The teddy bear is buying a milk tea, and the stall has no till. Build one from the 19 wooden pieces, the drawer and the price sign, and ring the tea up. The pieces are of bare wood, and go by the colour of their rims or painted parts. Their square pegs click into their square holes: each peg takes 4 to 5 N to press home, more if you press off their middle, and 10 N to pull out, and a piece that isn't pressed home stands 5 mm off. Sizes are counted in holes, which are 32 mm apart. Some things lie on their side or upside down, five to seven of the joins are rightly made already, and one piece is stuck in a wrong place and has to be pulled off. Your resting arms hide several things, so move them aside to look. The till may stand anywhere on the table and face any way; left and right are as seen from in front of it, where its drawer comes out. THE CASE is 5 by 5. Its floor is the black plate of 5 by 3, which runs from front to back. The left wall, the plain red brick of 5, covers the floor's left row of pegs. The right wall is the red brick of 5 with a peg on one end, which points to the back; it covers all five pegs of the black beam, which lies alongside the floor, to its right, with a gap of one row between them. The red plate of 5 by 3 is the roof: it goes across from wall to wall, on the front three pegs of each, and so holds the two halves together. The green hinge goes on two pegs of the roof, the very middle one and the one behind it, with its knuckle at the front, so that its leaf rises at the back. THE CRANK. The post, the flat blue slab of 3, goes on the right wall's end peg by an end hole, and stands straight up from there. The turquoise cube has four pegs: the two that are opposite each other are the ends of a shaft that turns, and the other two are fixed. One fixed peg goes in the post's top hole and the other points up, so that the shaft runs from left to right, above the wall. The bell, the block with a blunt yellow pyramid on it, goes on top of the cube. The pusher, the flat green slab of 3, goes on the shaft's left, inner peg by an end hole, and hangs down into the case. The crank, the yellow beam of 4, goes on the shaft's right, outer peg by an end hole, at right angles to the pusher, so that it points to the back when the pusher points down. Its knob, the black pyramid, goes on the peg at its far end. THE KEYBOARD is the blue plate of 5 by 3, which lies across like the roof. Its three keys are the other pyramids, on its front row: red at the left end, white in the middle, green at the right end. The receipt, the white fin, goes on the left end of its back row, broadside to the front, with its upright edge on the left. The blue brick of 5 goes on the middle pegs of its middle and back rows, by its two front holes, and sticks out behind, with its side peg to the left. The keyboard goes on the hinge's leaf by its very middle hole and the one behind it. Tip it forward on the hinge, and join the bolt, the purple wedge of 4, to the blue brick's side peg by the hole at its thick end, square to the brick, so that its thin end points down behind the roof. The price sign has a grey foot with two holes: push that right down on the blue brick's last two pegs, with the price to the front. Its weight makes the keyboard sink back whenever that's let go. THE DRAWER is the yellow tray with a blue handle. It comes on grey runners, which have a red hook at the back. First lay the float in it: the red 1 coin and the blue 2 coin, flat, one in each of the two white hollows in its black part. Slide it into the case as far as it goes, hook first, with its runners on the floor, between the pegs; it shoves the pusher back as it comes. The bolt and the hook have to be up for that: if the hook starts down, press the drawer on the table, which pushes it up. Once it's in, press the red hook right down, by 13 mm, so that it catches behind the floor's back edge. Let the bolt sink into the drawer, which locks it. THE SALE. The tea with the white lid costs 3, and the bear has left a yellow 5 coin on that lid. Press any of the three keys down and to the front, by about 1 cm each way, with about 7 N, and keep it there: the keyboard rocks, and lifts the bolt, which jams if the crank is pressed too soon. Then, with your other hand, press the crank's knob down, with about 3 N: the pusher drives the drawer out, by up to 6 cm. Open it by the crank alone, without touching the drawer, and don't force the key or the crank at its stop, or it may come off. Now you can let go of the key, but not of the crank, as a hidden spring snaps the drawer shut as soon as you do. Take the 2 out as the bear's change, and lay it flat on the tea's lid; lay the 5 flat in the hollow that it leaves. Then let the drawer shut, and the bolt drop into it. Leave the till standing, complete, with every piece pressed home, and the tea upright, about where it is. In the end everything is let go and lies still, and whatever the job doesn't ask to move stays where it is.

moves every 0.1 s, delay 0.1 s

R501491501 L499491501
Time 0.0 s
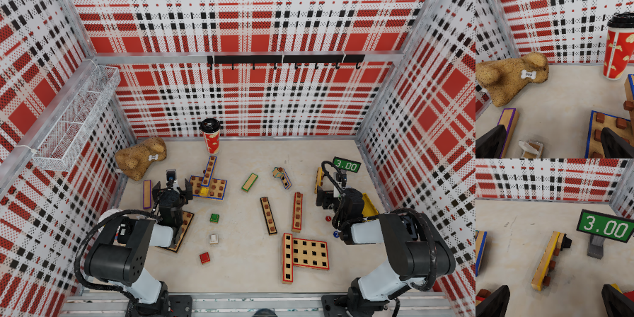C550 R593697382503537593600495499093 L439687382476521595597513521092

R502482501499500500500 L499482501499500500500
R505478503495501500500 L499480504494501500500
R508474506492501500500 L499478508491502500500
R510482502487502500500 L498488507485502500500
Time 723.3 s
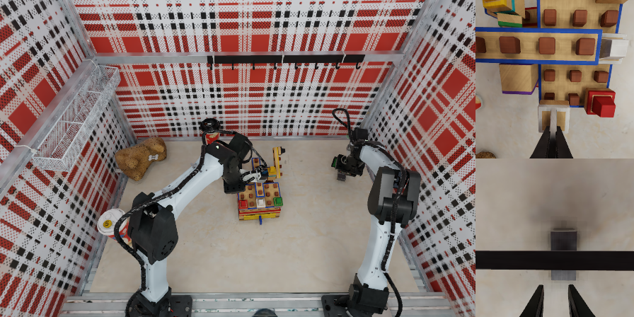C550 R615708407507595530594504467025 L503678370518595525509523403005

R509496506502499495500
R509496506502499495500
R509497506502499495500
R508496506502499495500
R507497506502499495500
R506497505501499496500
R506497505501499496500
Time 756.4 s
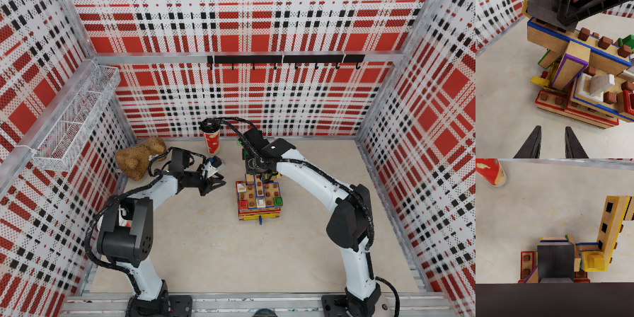C550 R520673389497584554600498508032 L489684380581551531536500407024

R498504501
R499507500
R499509500498500498490
R500509500498500498490
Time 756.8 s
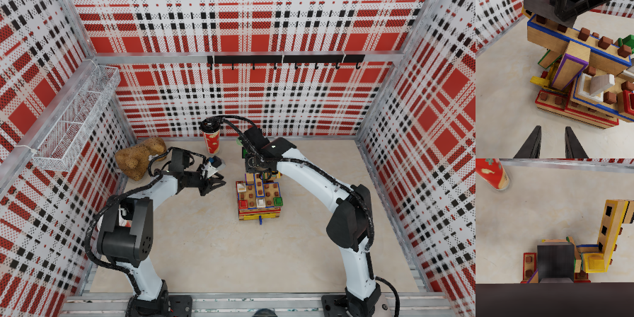C550 R520672390496584555600500508032 L489684380581551531536500407024

R499509500498500498490
R500510499497500498490
R500510500497500498490
R500511499497500498490
R500512499497500498490
R501513499497500497490
R501513499497500497490
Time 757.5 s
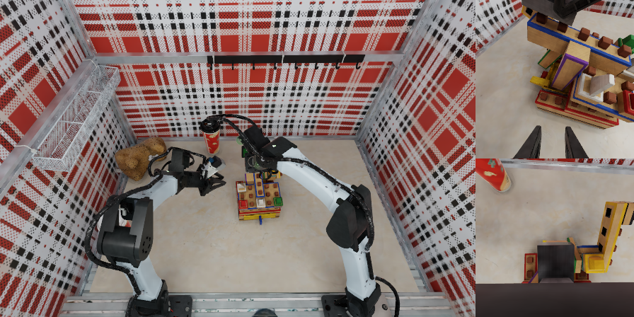C550 R520671390495583555600500508032 L489684380581551531536500407024

R501513499497500497490
R501513499497500497490
R501513499497500497490
R501512499497500498490
R501508499
R500504499
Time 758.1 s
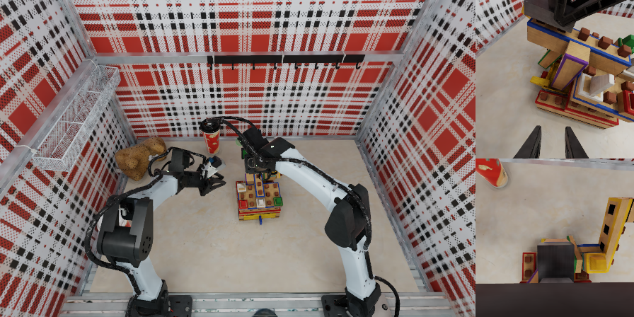C550 R520673390496584554600499508032 L489684380581551531536500407024

R500504499
R502506498
R504508496498500499490
R504509495497500498490
R505510495497500498490
R506511494496500498490
R506512493496500497490
R507513492495500497490
R507514492495500497490
R508515491495500496490
R508516491494500496490
R507515492495500497490
R506515494496500497490
R505513495497500498490
R504511496497500499490
R503509497498500499490
R502507499499500500490
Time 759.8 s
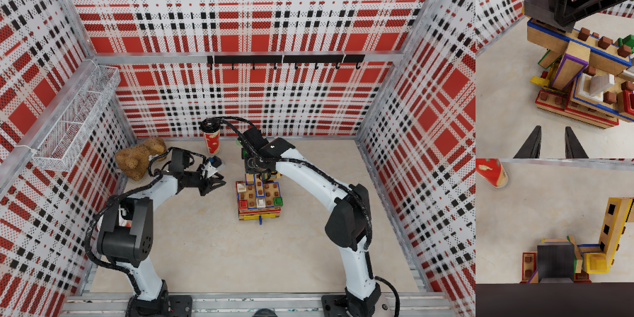C550 R520673390496584554600499508032 L489684380581551531536500407024

R502508499
R502508499
R502508499
R502508499
R502508499
R502507499
R502508499
R502507499
R503501497
R504495495
R505496494
R505497493498500499490
R506498493
R506498493498500499490
R507500492497500498490
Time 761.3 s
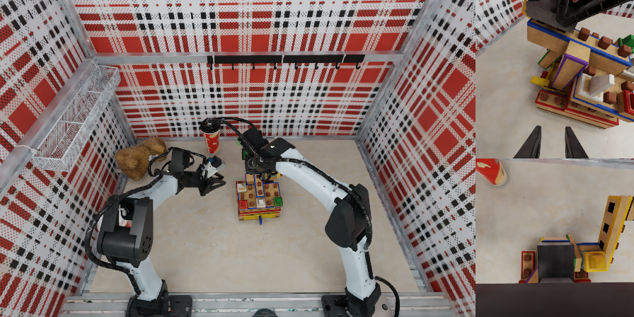C550 R520674389497585553600498508032 L489684380581551531536500407024

R508501491497500498490
R508503490496500497490
R509505489495500496490
R510507488495500496490
R510509488494500496490
R509510489495500496490
R508510490495500496490
R507509492496500497490
R505508494497500498490
R504506496498500499490
R502505498499500500490
R502505498
R502505498
R502504498
R502504497
R502504498
R502504497
R502503497
R502503497
R502503497
R502503497
R502503497
R502503497
R502503497
R502503497
R502503497
R502503497
R502503497
R502503497
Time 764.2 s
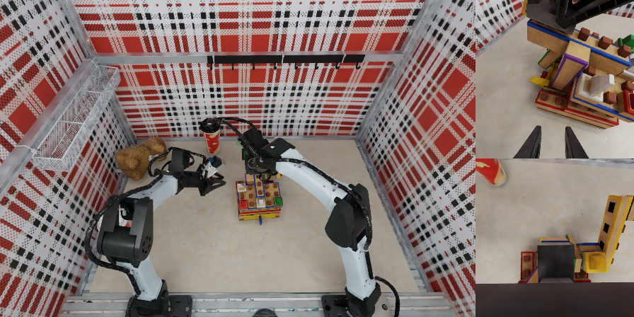C550 R520674389497585553600499508032 L489684380581551531536500407024

R502503497
R502503497
R502503497
R502503497
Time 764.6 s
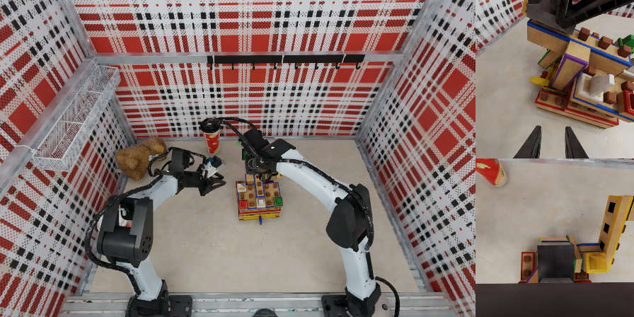C550 R520674389496584554600499508032 L489684380581551531536500407024

R502503497
R502503497
R502503497
R502508498
R502514499497500498490
R503526499494500496490
R504535498492500495490
R505543498491499494490
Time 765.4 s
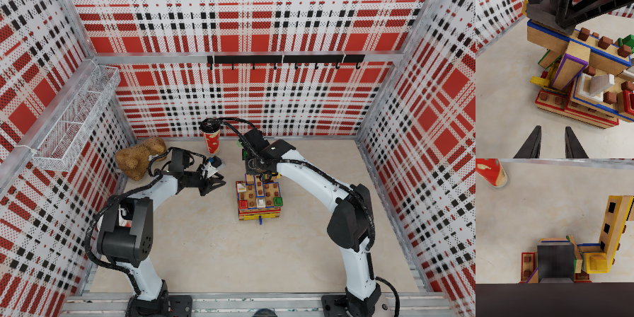C550 R520675390496584554600500508032 L489684380581551531536500407024

R505546499490499493490
R506546496489499492490
R507550495488499492490
R508554495487499491490
R509557494487499490490
R509557494487500490490
R510559493486500490490
R510562492485499489490
R511564491484499489490
R511564491484499489490
R511563491484500489490
R511563491484500489490
R511563491484499489490
R511562490484499489490
R511562490484500489490
R511561490484500489490
R511561490484499489490
R511560490484499489490
R511560490484500489490
R511560490484500489490
R511560489484499489490
R511560489484499489490
R511559489484500489490
R500500500500500500490
hold
R500501499
R500502499
hold
R500502500
hold
hold
R500502500
R500502500
R500502499
hold
hold
hold
R500502500
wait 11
R500500500
hold
hold
hold
hold
hold
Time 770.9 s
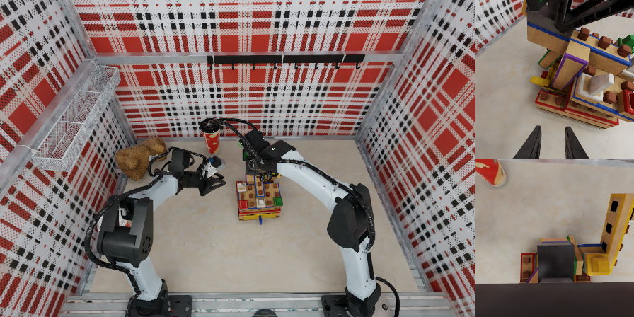C550 R520676390495584554600500508032 L489684380581551531536500407024

hold
R499500500500500500516 L500500500500500500476
R499500500500500500516 L500500500500500500476
R500500500501500500513 L500500500500500500492
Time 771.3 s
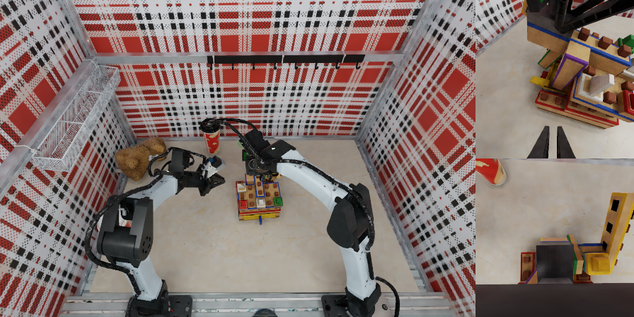C550 R521677389496586552600500508046 L489684380581551531536500407000

R499495503
R498493503503500501500
R498493503503500501500
R498485498503500501500 L500490500
R497476493503500501500 L499481499
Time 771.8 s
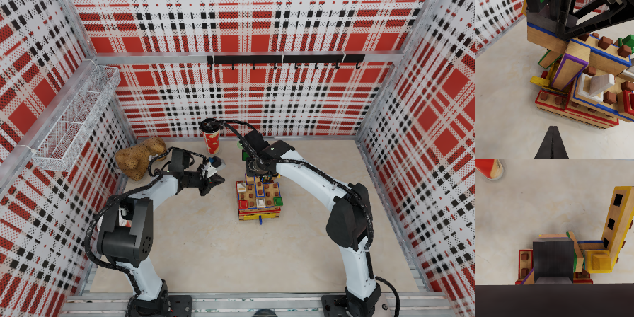C550 R521678389496586551600499509046 L489685380581551531536500407000

R498460483503500502500 L493468487
R499446477504501503500 L487456477
R501441477504501508500 L493455466501502502500
R506437479504501514500 L501463460498504504500
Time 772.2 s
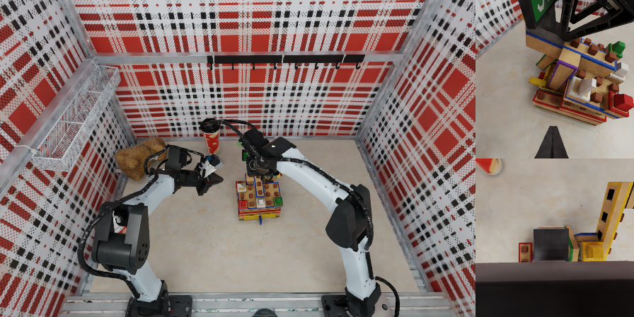C550 R521672384497588548600498509046 L487675376580551532536501407000

R511438484504502517500 L510477458495506506500
R512443491504502521500 L521488464492507511500
R511452497503502522500 L529491469492508515500
R507462500503501521500 L528492477494507515500
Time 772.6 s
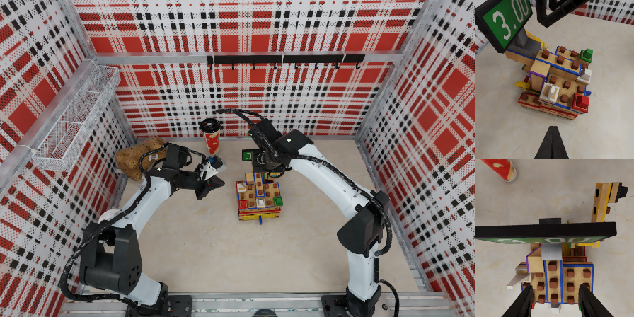C550 R525659381485587547599514507046 L494668364579558522528499404000

R506466503503500524500 L524499482493504519500
R506465506505499527500 L519510485491502523500
R514462512506500530500 L515517489490500527500
R520457517509501532500 L511519490490499529500
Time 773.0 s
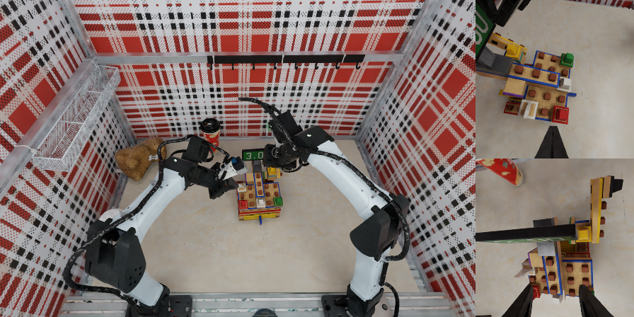C550 R530658381472586542595530503046 L503665360571569515521500402000

R523462521510502529500 L502519492492497528500
R523469522511503525500 L495517494494496526500
R522475522511503521500 L492516494495496524500
R510476516511501516500 L491512496496496518500
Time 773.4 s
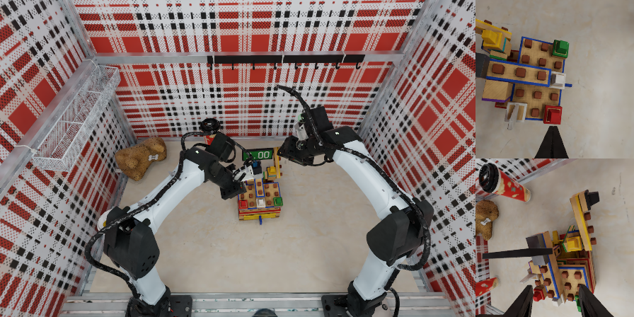C550 R544656388456578544585552493046 L508669358550586510519500402000

R509480518511501513500 L492511497497497517500
R511483522512501512500 L493511497497498518500
R516491527511502511500 L496510497498498519500
R513490523511502509500 L496509497498499515500
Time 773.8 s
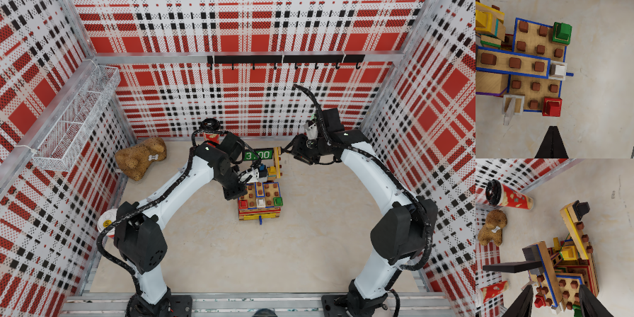C550 R549658392450573546580560491046 L508671357539592509520501402000

R502498526511501506500 L493511496499499516500
R491509530510499505500 L492512497499499518500
R487518534508499504500 L494513499500499519500
R489513528508499503500 L494512498500499516500
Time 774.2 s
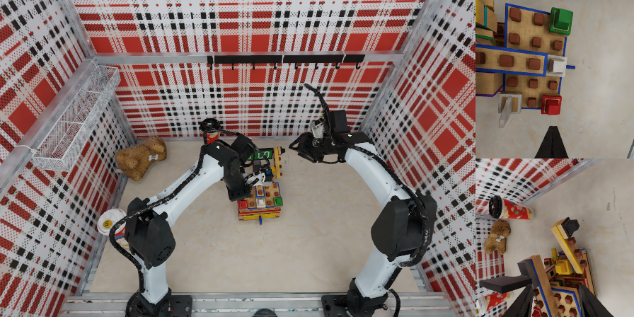C550 R552664400448570549576564490046 L509674357525596509518505402000

R488509524508499502500 L491514499499498512500
R487502522510499502500 L490514502499498508500
R486501522510499502500 L492515503499498506500
R485503520509499502500 L493518502499498505500
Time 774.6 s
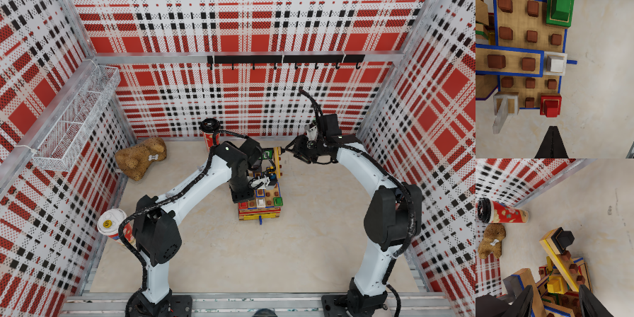C550 R551671405448570549576564490046 L509676356519598510517507402000

R486501517509499502500 L493519502499499505500
R487497515509499502500 L494514503499499504500
R488495514509500502500 L496509503499499503500
R488495512508500502500 L496507503499499503500
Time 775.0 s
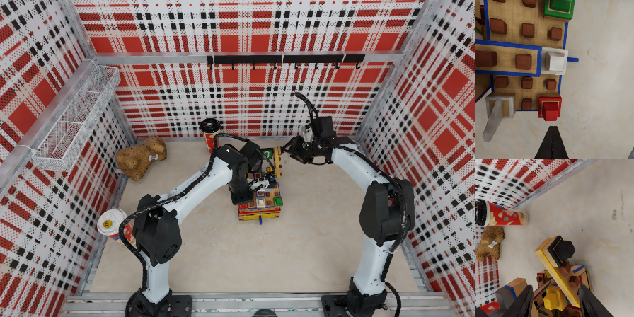C550 R549675408447569550576565491046 L508679356517598509517506402000

R489497512507500501500 L495507502499499503500
R489498511507499501500 L495507502499499503500
R490498511507500501500 L495507502499499503500
R490494510508500501500 L495507502499499503500
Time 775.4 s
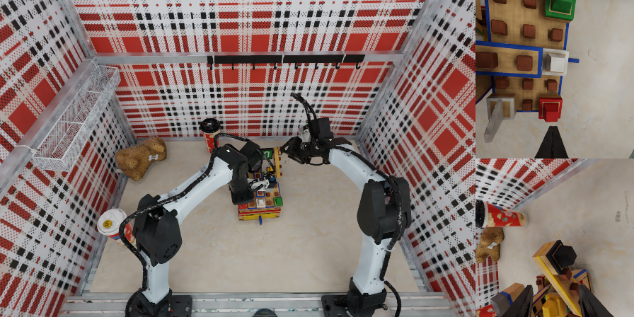C550 R548677409447569549575565491046 L508679357517598510517507402000

R491490509508500501500 L495507502499499503500
R492490508507500500500 L495507501499499503500
R494490507507500500500 L495506501499499503500
R494490507507500500500 L496506501499499503500
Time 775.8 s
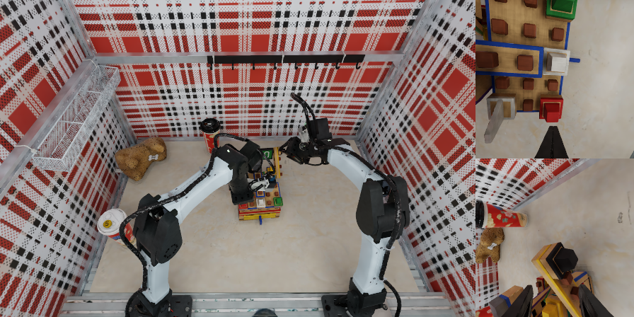C550 R547678410446568550575565491046 L508679357517598510517507402000

R494489507507500500500 L496506501499499503500
R494489507507500500500 L496506501499499503500
R494489507507500500500 L496505500
R494489507507500500500 L496505500
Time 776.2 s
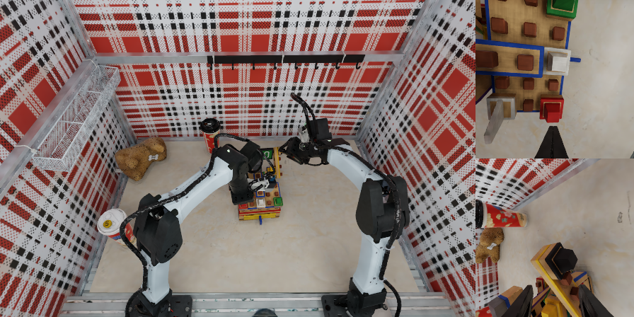C550 R547678410446568550575565491046 L508680357516598510517507402000

R494489507507500500500 L496505500
R494490506507500501500 L496505500
R496491505505500501500 L496505500
R499494503503500500500 L496505500
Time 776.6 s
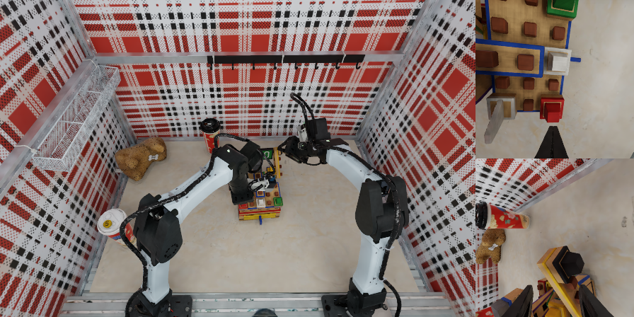C550 R546677411446566552575566494046 L508680357516598510517507402000

R500495501 L496505500
R500495501 L497504500
R500495501 L497503499
R500495501 L498501499
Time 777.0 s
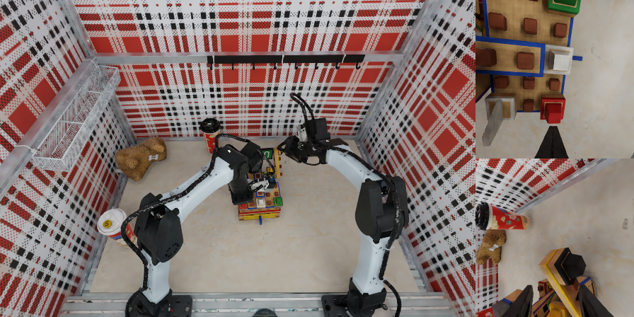C550 R546677412446566553575566494046 L508681357515598510518507402000

R500495501
R500495501
R500495501
R500495501
R500495501
R500495501
R500495501
R500495501
R500495501
R500496501502500501460
R500496500502500500460
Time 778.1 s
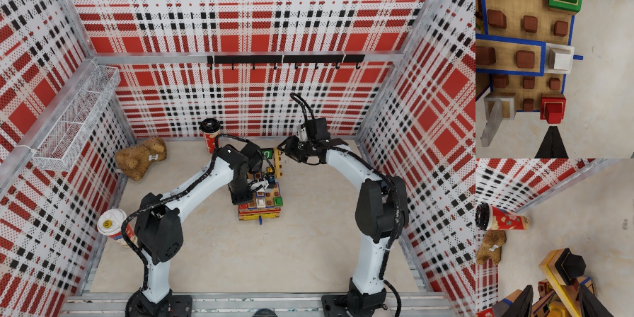C550 R546677412446566553575566494037 L507681357514599510518507402000

R500497500501500500474
R500498499
R500498499
R500498499
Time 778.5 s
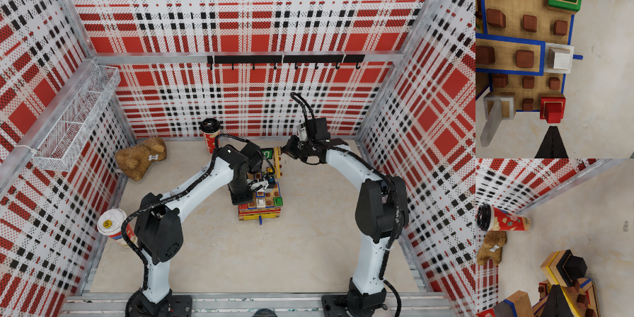C550 R546676412446565554575566495000 L507681357514599509518507402000

R500498499
R500498499
R500498499
R500498499
R500498499
R500498499
R500498499
R500498499
hold
R500499499
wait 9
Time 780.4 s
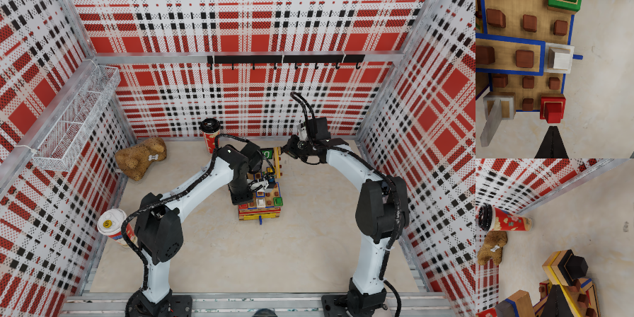C550 R545675412446565554575566496000 L507681357514599509518507402000

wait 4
R499503499 L500501501
R499504500 L500503501
R498506500 L500504501
R498507501 L499506502
R499507501 L499508501
R499507501 L498510502499499500500
R500506502 L499512501
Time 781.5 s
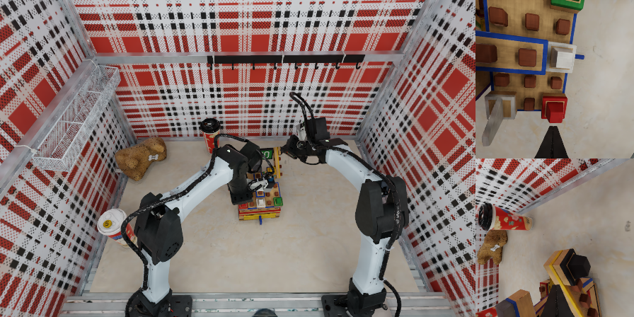C550 R545676412446565554575566496000 L507681358514599509519507402000

R500506502 L499512501
R500506502 L500513499498500501500
R500506502 L500514498497500502500
R500506502 L500516495496501502500
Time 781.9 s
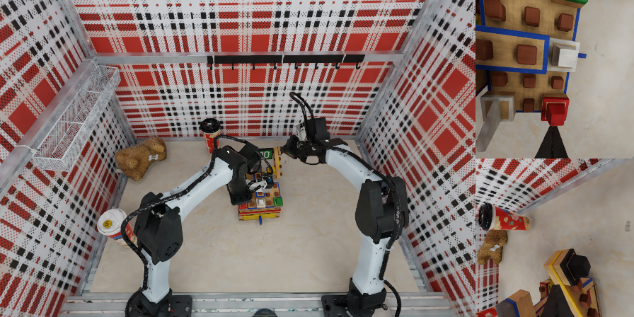C550 R545676412446565554575566496000 L506683358514599509519506402000

R500506501 L499519493495501503500
R500506501 L499519491495501503500
R500507501 L499517491496501503500
R500506501 L500517490496501502500
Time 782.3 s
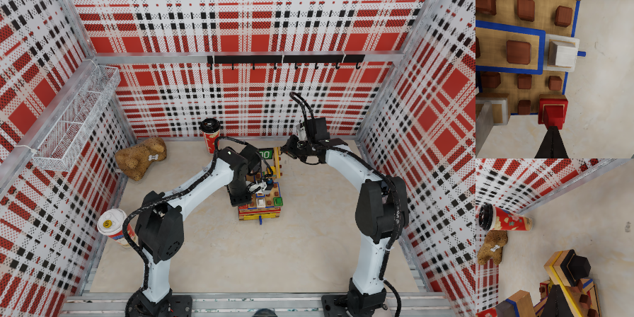C550 R545676412446565554575566496000 L506685358512599507519505402000

R500506501 L500518488496501502500
R500506500 L499519488497500502500
R500507500 L499519489497500502500
R500507500 L500519488497500502500
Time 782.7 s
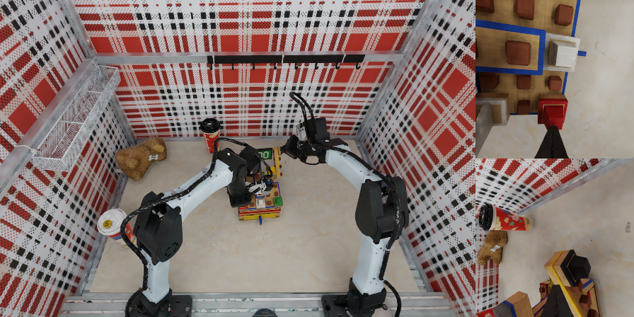C550 R545675412446565554575566496000 L505685357513599508520506402000

R500506500 L501520487497501503500
R500506501 L501521486496501503500
R500506501 L501521486496501503500
R500505501 L501519488496501503500
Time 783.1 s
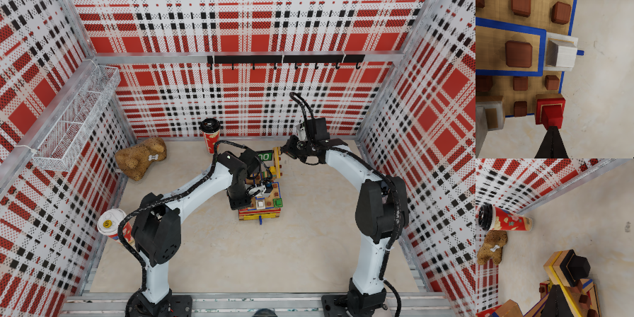C550 R545676412446565554575566496000 L505687355512599508520505402000

R500506501 L500516491497501502500
R500506501 L500513495
R500506501 L499512496
R500506501 L499511497
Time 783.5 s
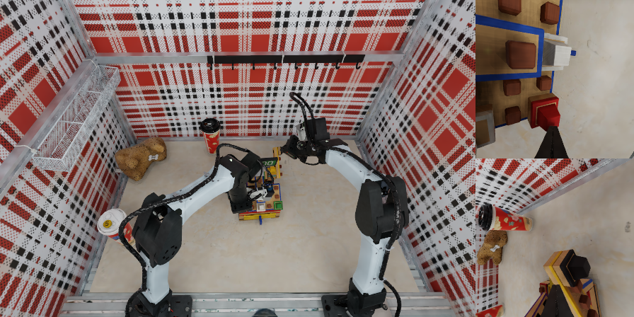C550 R545676412446565554575566496000 L506689353512599506519504402000

R500505501 L499511497
R500506501 L499511497
R500506500 L499511497
R500506500 L499511497
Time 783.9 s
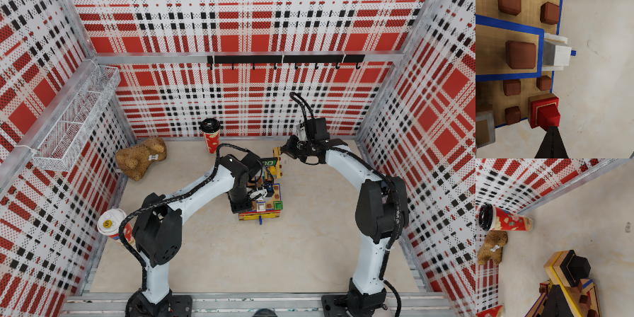C550 R545676412446565554575566496000 L506689353512599506519503402000

R500506500 L499509498
R500506500 L499507500
R500505500 L499506501
R500506500 L499506501
